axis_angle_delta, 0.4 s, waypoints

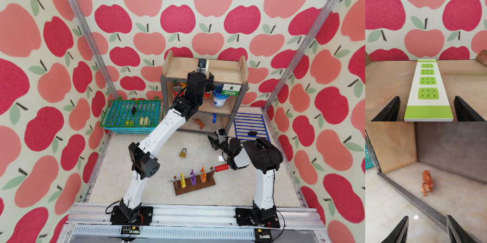R 442 -126 54, 82 55 -16, 56 -83 1, 52. L 520 -20 456, 98 -19 0, -19 -98 -1, 70. Camera -94 55 867, 62 1 -78, 2 -100 0

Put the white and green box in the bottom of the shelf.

right position: 0.0 0.0 -0.6; rotation: -0.31 0.95 -0.05 1.6; gripper: 5.2
left position: -0.1 0.0 0.3; rotation: -0.81 -0.58 -0.06 0.7; gripper: 3.0
